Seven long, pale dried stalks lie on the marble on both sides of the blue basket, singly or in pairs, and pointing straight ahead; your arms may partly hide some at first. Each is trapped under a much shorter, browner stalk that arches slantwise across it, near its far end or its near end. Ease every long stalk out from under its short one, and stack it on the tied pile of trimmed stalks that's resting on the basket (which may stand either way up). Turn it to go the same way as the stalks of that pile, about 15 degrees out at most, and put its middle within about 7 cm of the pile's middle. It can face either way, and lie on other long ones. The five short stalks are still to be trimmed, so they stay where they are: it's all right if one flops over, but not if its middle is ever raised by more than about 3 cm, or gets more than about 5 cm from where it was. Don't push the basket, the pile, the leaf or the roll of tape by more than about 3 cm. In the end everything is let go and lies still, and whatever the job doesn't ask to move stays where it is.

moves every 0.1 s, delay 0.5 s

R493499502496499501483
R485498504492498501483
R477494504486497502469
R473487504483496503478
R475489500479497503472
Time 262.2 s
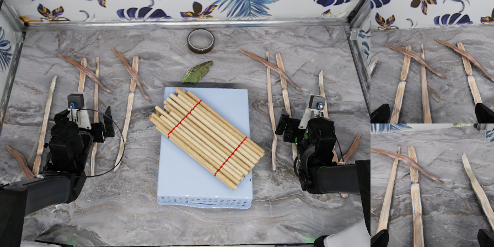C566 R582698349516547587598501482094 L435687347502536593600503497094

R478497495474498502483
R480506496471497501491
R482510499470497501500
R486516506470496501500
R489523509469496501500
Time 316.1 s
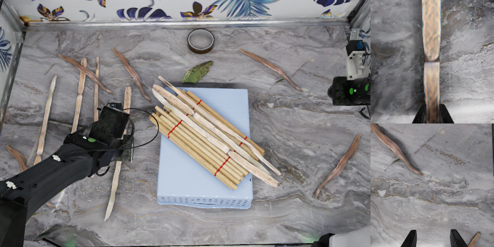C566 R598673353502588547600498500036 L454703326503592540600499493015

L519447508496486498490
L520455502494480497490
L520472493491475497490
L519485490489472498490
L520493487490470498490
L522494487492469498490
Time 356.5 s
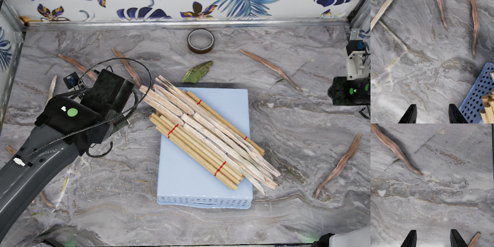C566 R598673353502588547600498500037 L449664327481586547585490552036

L481499515509517498500
L473503514509517499500
L481497515510514499500
L484497517511516500500
L482499518512517500500
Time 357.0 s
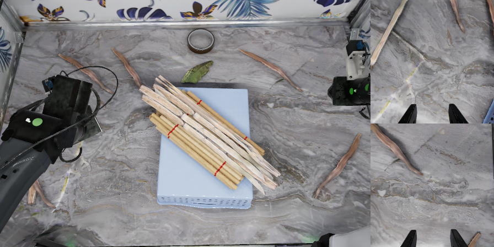C566 R598673353502588547600498500037 L436669326484587546590494542036

L474504517512517500500
L481498517512514500500
L484498520513515501500
L482500522514516501500
L474508520512516501500
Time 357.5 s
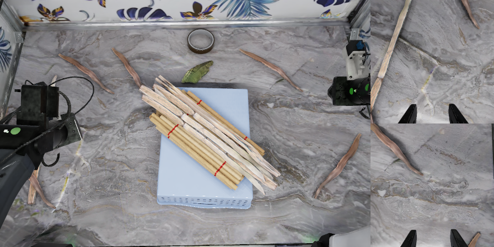C566 R598673353502588547600498500037 L424676326489588547595496531036

L480505519511513501500
L483505521512514502500
L481506522513515502500
L474512521513515502500
L479507519512512502500
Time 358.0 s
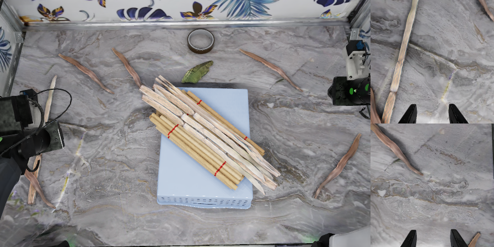C566 R598673353502588547600498500037 L412683326493587549598496521036

L484506521513512503500
L486504522514511503500
L485507522513510502500
L486505519512508502500
L491500520513507502500
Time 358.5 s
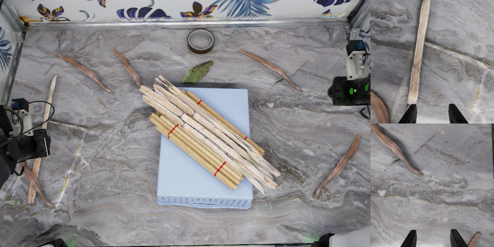C566 R598673353502588547600498500037 L401694325497587549599497512036

L495497519513506502500
L497497518512505501500
L497497517511504501500
L497496517510503501500
L497495516510503501500
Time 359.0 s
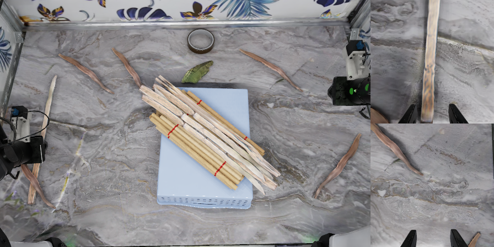C566 R598673353502588547600498500037 L396703326500586550600498505036

L497495516510503501500
L498496515510503500500
L499496513508503500500
L499496510507503499500
L500496508506502499500
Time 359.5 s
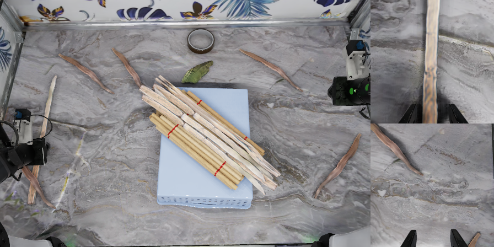C566 R598673353502588547600498500037 L395707327500585552600498503036

L500496507505502499500
L500496507505502500500
L500496507505502499500
L501496506505502499500
L501496505504502500500
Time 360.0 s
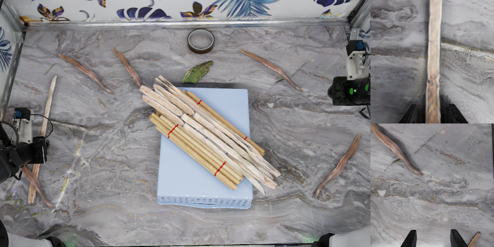C566 R598673353502588547600498500037 L395708329499583556600499502036

L501497504
L500497504
L500497503
L499497503
L499497502
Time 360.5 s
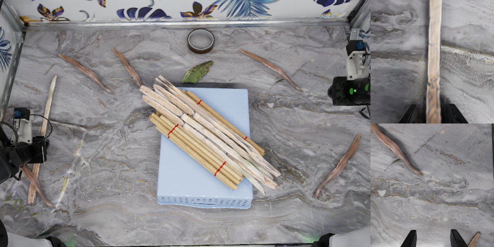C566 R598673353502588547600498500037 L395708330500582558600499501036

L499497502
L499498502
L499498502
L499498501
L499498501
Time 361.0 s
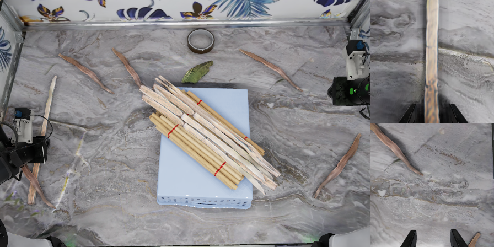C566 R598673353502588547600498500037 L395707330501581559600499500036

L499498501
L499498501
L499498501
L499498501
L499498501
hold
L499498501
L499500501500500500484
L499502501500500500484
L499502501500500500486
L499503501500500500495
L499504501500500500493
L500504501500500500495
L500504500500500500493
L500503500499500499493
L500496499501500499485
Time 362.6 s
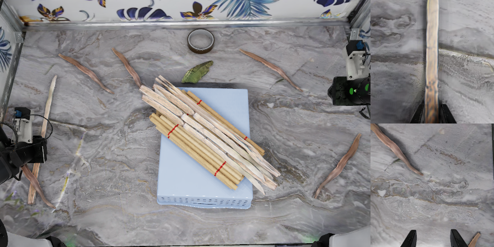C566 R598673353502588547600498500037 L395707330501581559600499500018

L500489499503500499490
L500489502504500499490
L501491505504500499490
L502496510504500499490
L501497515504500499490
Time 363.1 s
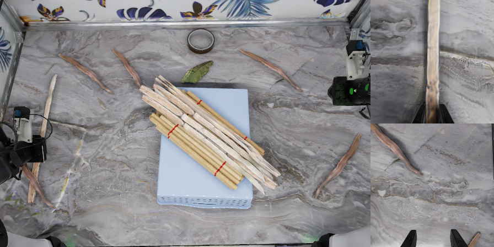C566 R598673353502588547600498500037 L395707331501580560600499500015

L501498524504499499490
L501499530504499499490
L502500533504499499490
L500499532504499499490
L498500531503498499490
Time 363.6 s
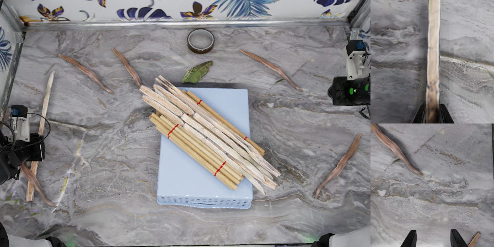C566 R598673353502588547600498500037 L394704332500578563600500500015

L497500531503498500490
L498501523502497500490
L498502519
L498503516
L498503517
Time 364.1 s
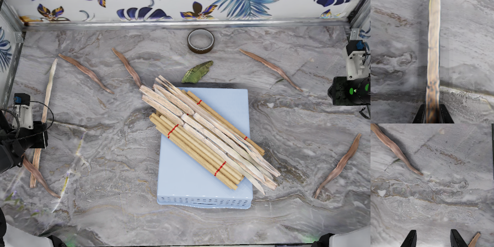C566 R598673353502588547600498500037 L395704342502575566600499498015

L499503515
L499504509
L499501509501498500490
L499497511502498500490
L499498510
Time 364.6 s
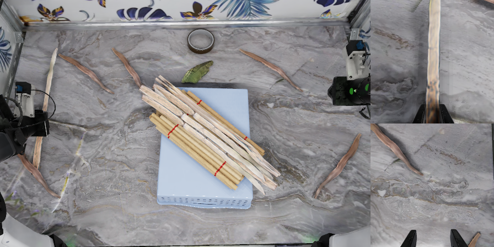C566 R598673353502588547600498500037 L394703351502573568600499498015

L499499508
L499502505
L500504503
L500504503
L500504503
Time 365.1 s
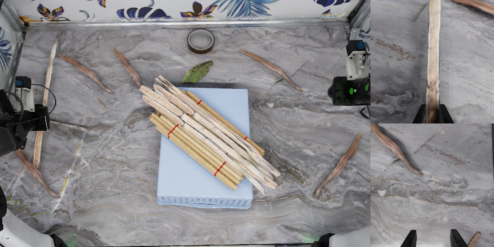C566 R598673353502588547600498500037 L394702354501572570600499499015

L499504503
L498502502
L498500501
hold
hold
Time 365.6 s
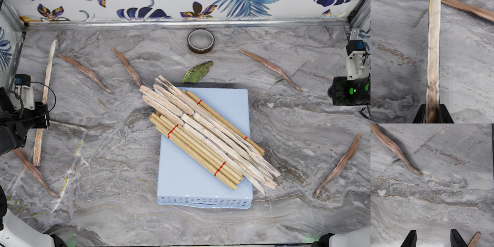C566 R598673353502588547600498500037 L394701355501571570600499499015

hold
hold
L510492500
L520485501
L531478495498499499490
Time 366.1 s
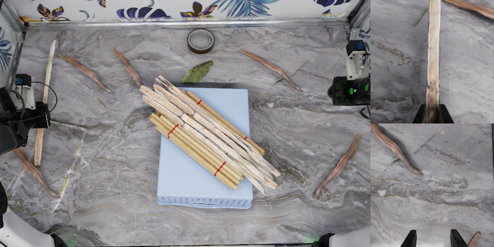C566 R598673353502588547600498500037 L394702356500571570600499500015

L536472489497498499490
L535470482496496498490
L524483481495496498490
L528484472492492496490
L535481466489489494490
L543468462490486492490
L546458461492484491490
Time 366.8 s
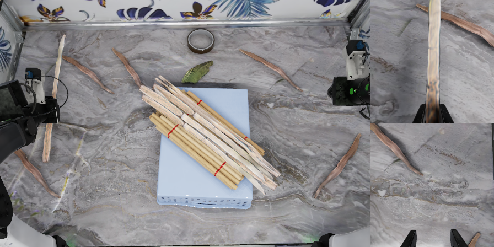C566 R598673353502588547600498500037 L404695358501571571600500499015

L540456464494480491490
L537456466495478491490
L538460466495476491490
L538464466495475491490
L533473469496476492490
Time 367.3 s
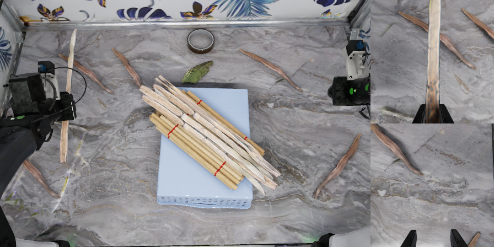C566 R598673353502588547600498500037 L421683352501573568600494505015

L526480473497477494490
L520485476497477495490
L508491482497481498490
L511495485498482499490
L516499485498483499490
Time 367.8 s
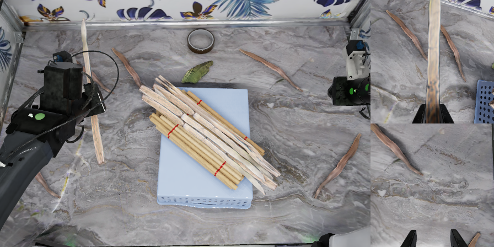C566 R598673353502588547600498500037 L444663344499573568596481522015

L524497485499483499490
L517497488499486500490
L514498489500485500490
L515499489500484500490
L523499489501483500490
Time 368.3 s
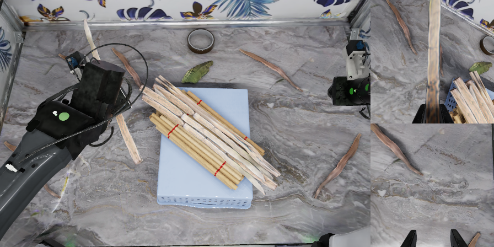C566 R598673353502588547600498500037 L457655340493573568588472538015

L517500490500487502490
L514503490500486502490
L514504490500486503490
L522503491501485502490
L515504490501488503490
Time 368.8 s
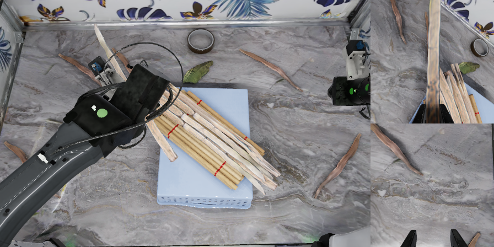C566 R598673353502588547600498500037 L473653338490572568581466548015

L513507490501488504490
L513508491501487505490
L521508493502487504490
L513509491501490506490
L509516489500491507490
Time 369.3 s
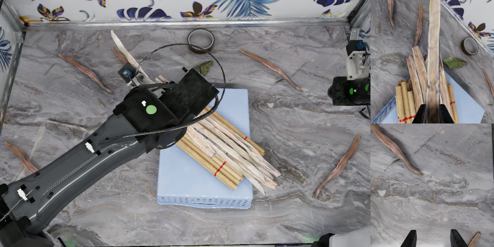C566 R598673353502588547600498500037 L489653336486572568572460556015

L507518491501490507490
L511520493502491506490
L508520492501493507490
L498520492500495508490
L491517495500496508490
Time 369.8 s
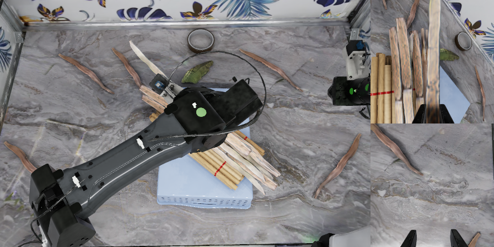C566 R598673353502588547600498500037 L503656335483571569564455563015

L487516497501497508490
L487519497500498509490
L487520497500498510490
L489516497500499509490
L489515497500499509490
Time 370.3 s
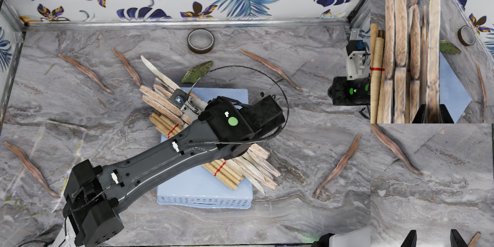C566 R598673353502588547600498500037 L512663333479570568558453567015

L488516496499500510490
L487517497499500510490
L487518496499500510490
L486515496499500510490
L487510497499500510490
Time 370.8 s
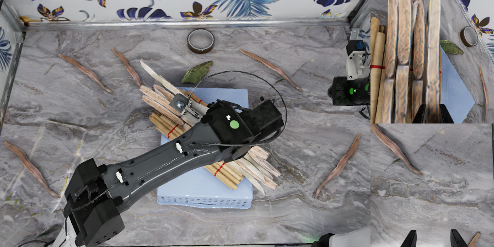C566 R598673353502588547600498500037 L512667333478570568556452567015

L487507497499500510490
L486507496499500510490
L486507497499500510490
L487507497499500510490
L487507496499500509490
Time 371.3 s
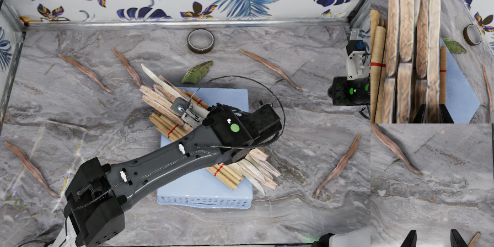C566 R598673353502588547600498500037 L512670333478570568556452568015

L489506496499500508490
L493504497499500506490
L497500499
hold
L501498500
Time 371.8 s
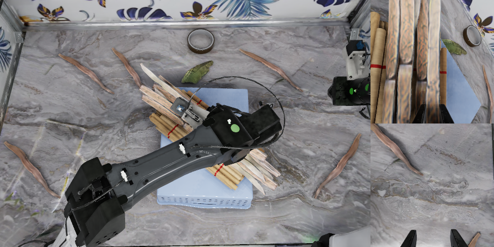C566 R598673353502588547600498500037 L511671333476569568557453567015

L502497501
L502497501
L502497501
L502497501
L502497501
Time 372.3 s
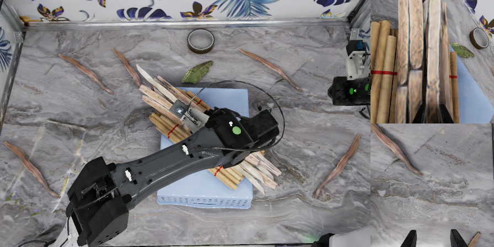C566 R598673353502588547600498500037 L508673332471568567560458568015

L501498501
hold
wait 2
L500500500500500499514
L500500500500500499513
L500500500500500499511
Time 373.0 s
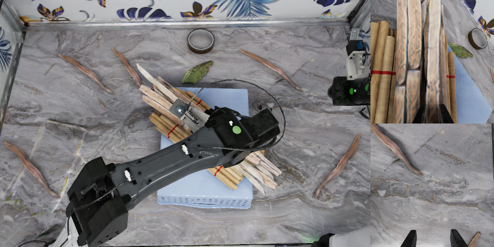C566 R598673353502588547600498500037 L509672332472568568560457568015

hold
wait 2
L497490499
L495480499
L479467497498502501505
L465455495497504502505
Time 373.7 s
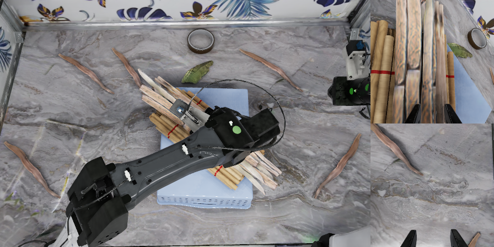C566 R598673353502588547600498500037 L509672333472568568560457568027

L454456493495507503509
L449463493494508504507
L455476493493508505500
L460486493493509505500
L463490494492510505500
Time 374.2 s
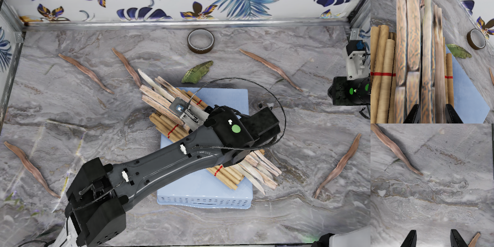C566 R598673353502588547600498500037 L507669332472568568561458567030

L463489494493511505500
L462487495494511503500
L462490494495511503500
L465493495495510503500
L478495497496508501500
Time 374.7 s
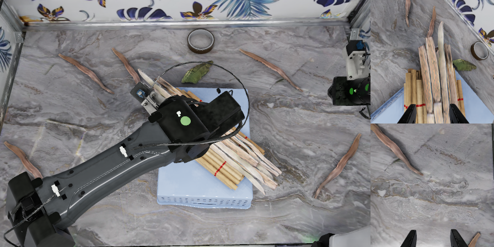C566 R598673353502588547600498500037 L488656330472570566568466565037

L485498498497507500500
L487502498497506499500
L485503498498505499500
L487500499499503498500
L491498500500503497500
